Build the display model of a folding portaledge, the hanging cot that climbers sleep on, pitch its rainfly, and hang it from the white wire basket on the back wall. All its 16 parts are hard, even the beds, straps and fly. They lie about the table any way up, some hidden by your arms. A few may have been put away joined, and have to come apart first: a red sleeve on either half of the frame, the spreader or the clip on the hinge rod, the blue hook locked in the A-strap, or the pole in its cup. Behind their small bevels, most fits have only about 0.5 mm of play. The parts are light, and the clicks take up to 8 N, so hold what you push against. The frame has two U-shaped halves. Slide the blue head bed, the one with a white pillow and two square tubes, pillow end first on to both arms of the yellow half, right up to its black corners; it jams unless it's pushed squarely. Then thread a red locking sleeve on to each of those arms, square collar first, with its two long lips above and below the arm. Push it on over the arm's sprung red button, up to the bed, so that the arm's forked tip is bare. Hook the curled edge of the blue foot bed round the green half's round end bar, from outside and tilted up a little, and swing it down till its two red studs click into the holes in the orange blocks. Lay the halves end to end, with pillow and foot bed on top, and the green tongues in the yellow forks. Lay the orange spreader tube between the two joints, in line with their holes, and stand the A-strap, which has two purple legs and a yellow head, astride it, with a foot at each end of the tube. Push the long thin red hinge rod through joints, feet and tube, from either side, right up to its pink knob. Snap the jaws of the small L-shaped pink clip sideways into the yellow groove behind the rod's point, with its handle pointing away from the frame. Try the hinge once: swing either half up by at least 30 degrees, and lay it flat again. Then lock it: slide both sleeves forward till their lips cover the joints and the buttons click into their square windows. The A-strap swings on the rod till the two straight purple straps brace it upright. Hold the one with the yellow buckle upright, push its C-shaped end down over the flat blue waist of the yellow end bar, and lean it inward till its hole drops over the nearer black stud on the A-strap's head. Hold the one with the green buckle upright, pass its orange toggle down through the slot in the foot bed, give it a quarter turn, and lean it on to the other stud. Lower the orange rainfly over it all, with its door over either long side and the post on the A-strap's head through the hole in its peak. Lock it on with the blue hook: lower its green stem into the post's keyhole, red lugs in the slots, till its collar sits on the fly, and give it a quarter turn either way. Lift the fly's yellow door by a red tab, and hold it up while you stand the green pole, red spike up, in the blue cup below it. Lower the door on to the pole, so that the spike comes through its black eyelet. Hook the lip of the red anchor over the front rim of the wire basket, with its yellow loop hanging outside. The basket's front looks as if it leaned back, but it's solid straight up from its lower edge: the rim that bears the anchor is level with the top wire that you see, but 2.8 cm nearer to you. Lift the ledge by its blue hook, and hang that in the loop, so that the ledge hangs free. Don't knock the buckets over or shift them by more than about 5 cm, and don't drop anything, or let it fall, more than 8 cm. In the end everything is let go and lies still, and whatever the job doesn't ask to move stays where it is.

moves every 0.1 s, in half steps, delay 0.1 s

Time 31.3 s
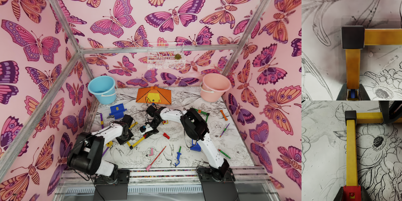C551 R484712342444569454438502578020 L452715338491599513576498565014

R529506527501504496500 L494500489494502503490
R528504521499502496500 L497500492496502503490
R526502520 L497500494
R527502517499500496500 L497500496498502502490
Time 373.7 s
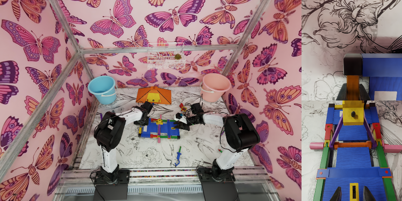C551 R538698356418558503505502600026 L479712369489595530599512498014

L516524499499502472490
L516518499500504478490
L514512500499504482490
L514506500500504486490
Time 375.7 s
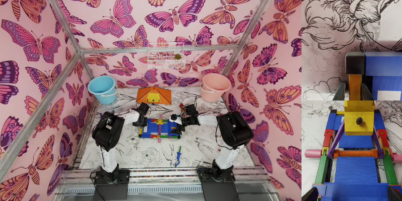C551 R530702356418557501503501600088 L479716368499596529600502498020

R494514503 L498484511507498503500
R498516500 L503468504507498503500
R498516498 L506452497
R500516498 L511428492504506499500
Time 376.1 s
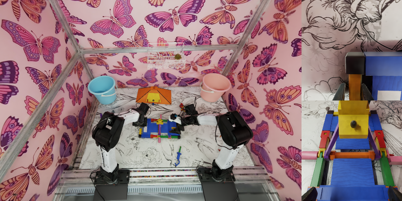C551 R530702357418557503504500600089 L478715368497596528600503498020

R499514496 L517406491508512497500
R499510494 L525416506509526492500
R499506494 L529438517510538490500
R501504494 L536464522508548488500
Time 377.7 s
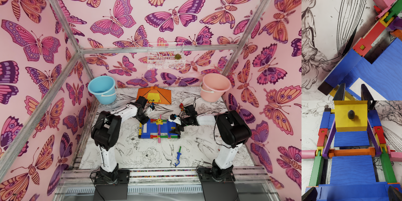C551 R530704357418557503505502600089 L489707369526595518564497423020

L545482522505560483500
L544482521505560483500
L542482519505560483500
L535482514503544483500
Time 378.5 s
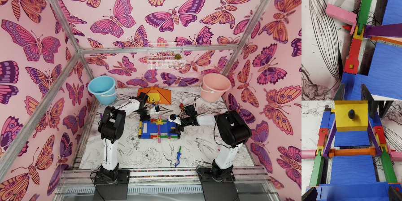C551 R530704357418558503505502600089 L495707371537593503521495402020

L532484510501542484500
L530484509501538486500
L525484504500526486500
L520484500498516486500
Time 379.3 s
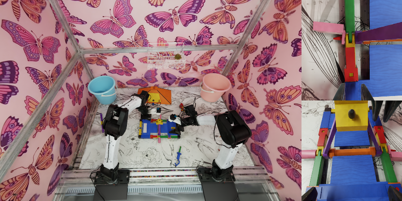C551 R530704357418558503505502600089 L497707372539592494498495400020

L516486509500500490500
L511492506501500492500
L506496501
hold
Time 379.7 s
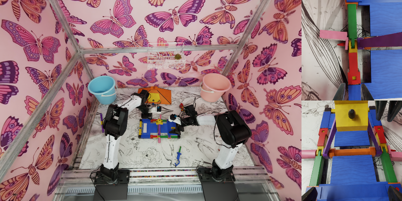C551 R530704357418558503505502600089 L499705373543590494497495400020

hold
hold
hold
R496500503500498500500 L492502501500496502513
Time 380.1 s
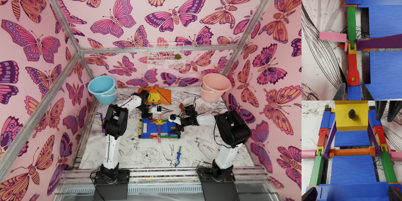C551 R530704357418558503505502600089 L499705372544590494497494400020

R493498505500494500500 L486502500500492502513
R493498505 L488502500500492502507
R493492507 L489502498500494502500
R495488507 L495496497
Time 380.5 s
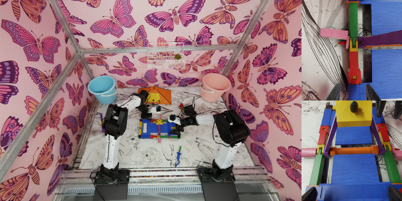C551 R530706357419559500503504600089 L498706373544590494499494400032

R496488509 L495494497
R496486509 L497494496
R494486509 L495494497
R496488509 L497492496
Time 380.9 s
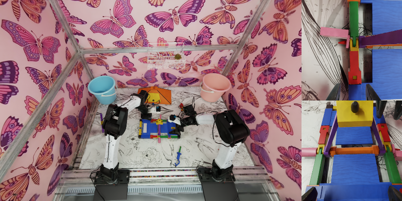C551 R529705357419559500503503600089 L498706373544590494500494400032

R497492505 L498490498
R498494500 L498488502
R498496500 L499488504
L498494502
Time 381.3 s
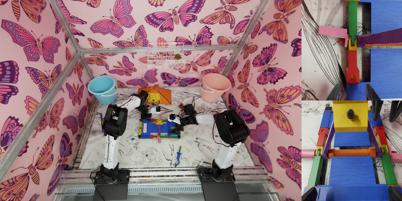C551 R529704358419558501502502600089 L498706372544590495501494400032

hold
hold
hold
hold
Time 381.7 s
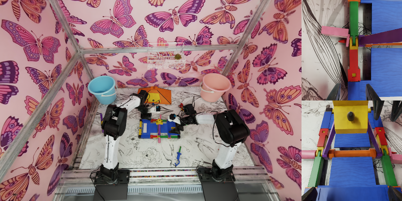C551 R529704358418558500502502600089 L497705373544590496501495400032

R486508500
R476516500
R470520503
R477520506
R484516511
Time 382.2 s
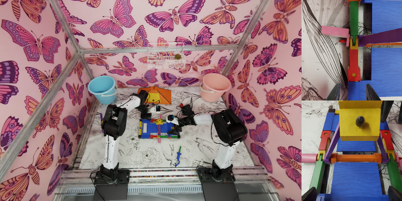C551 R525706356418557498500503600089 L497705373543590496501495400032

R486514515502506500500
R486516515
R486518513
R486516513502506498500
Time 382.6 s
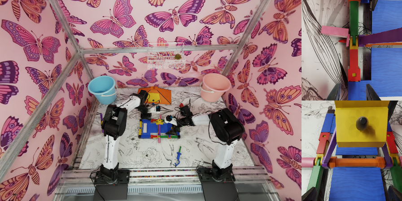C551 R523708356417556497499504600089 L497705373543590496501495400032

R486514515504506497500
R491512516504506497500
R497510517504506497500
R501508516504506497500
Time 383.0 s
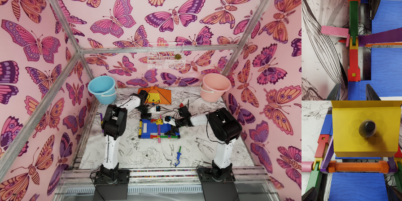C551 R521709356417556497499504600089 L497705373543590496501495400032

R502510514503506495500
R502510512503506495500
R502510512503506495500
R502508510503506495500
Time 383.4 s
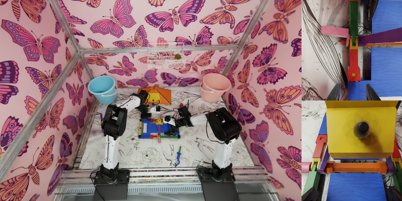C551 R521709357417556498500503600089 L497705373543590496501495400032

R501506506
R501504504
hold
hold
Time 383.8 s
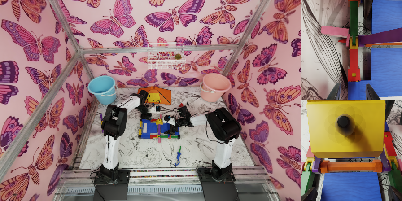C551 R521709358418557501502502600089 L497705373543590496501495400032

R501502496
R501502496
R501502496
R501502496
R501502496
R501502496
R501502496
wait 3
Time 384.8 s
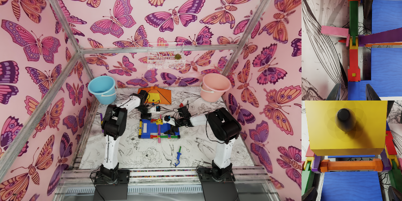C551 R521710358418558501502502600089 L497705373543590496501495400032

hold
R500498500500498502472
R500498500500498502472
R500500498498498500485
R500500500498500500487
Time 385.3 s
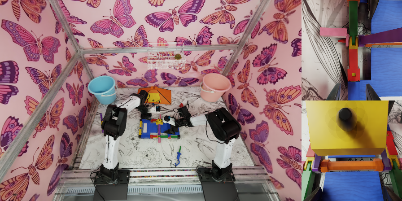C551 R521710358418558501502502600075 L497705373543590496501495400032

R500498500498500500487
R500498500498500500487
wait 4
L508510499
L514520498
L516526497
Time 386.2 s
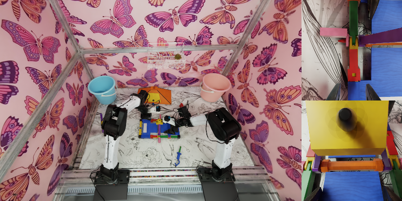C551 R521710358418558500502502600075 L497706373544590496501495400032

L516528497
L516526497
L512528500
L510532500
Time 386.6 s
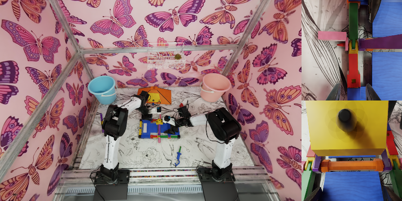C551 R521710358418558500502503600075 L499707372544590497500497400032

L510536498
L509538496
L508532497
L506524497
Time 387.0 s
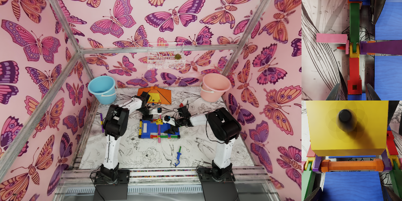C551 R521710358418558500502503600075 L500709373544590497501497400032

L502520498
L502520498
L501520496
L501520496
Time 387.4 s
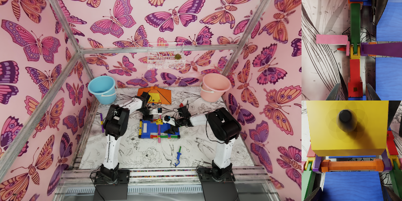C551 R521710358418558500502503600075 L501710373545589498501497400032

L501518496
L500512498
L500506498
hold
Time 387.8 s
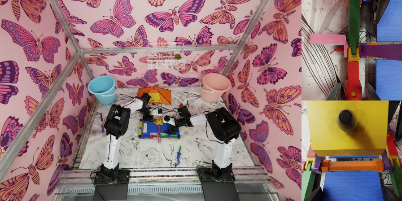C551 R521710358418558500502503600075 L501712372544590496501495400032

hold
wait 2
R500502500 L500498500500500500482
L500498500500500500483
L500498500500500500490
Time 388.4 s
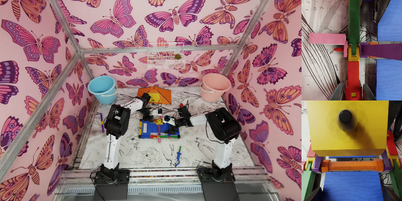C551 R521710358418558500502503600075 L501712372544590496501495400022

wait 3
L502498500500502498506
L506496499
R500502498 L515496495497504496500
R497502496500498500490 L523494492497504494500
R499502496 L533492492497504494500
R497502496 L543492492499504492500
R497502496 L548492494499504492500
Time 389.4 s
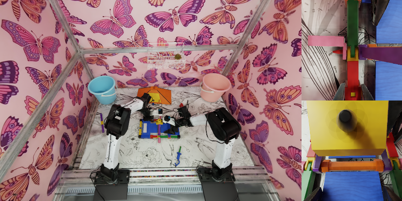C551 R521710358418557500502503600075 L502712372543590496501495400019

R497502496 L550490495499504492500
R497502496 L542490497497502492500
R497502496 L540490495497502492500
R497502496 L536490496497502492500
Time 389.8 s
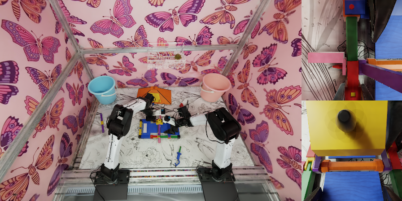C551 R521710358418557500502503600075 L506712372544590496500495400019

R497502496 L530490497497502492500
R497502496 L526490497499502492500
R497502496 L520490496499502492500
R499502496 L516492497497502492500
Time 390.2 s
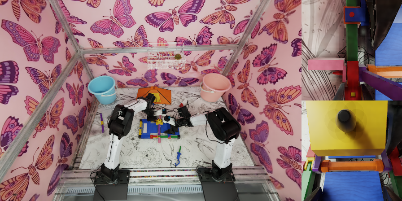C551 R521710358418557500502503600075 L508712371544590496500495400019

R500502498 L514492498497502494500
L508494499
R502502500 L502496502498500498500
R502502500 L498496502
R502502500 L497496505498498500500
R502500502 L495498505
L497498505
L497496505
L498498502
L498496502
L498496502
L500498502
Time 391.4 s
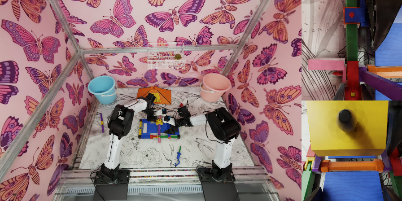C551 R520710358418557499501502600075 L508712371543590496500495400019

L500498502
hold
hold
hold
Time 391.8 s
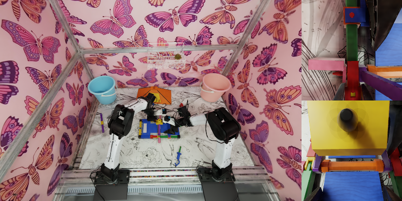C551 R520710358418557499501502600075 L508712371543590495500494400019

hold
hold
L500498502500500500514
L500500502500500500511
L498500500500500500506
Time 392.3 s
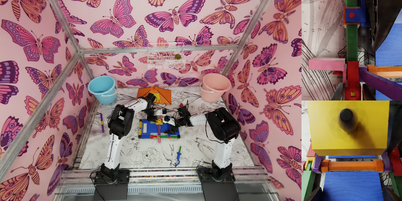C551 R520710358418557499501502600075 L508712372543590495500494400027

hold
L494504499
L490504500
L486504499
L480504500500498500500
L477504496
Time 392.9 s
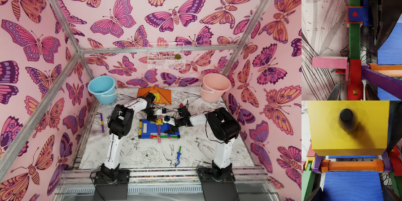C551 R520710358418557499501502600075 L507712372543590496501494400030

L479504494
L487498496
L496492499506504497500
L498490498505504495500
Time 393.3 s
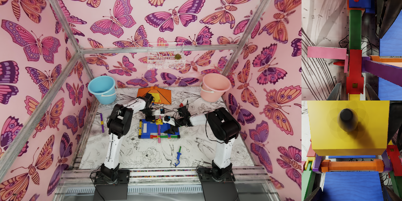C551 R520710358418557499501502600075 L505714372542590494503492400030

L498490498505504495500
L500486502506502497500
L501484504506502497500
L503484504
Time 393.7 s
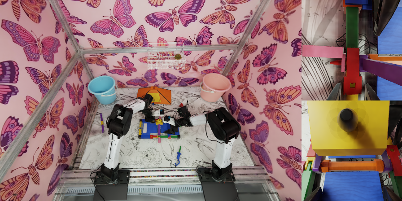C551 R520710358418557499501502600075 L504714371543590494502493400030

L500490502
hold
hold
hold
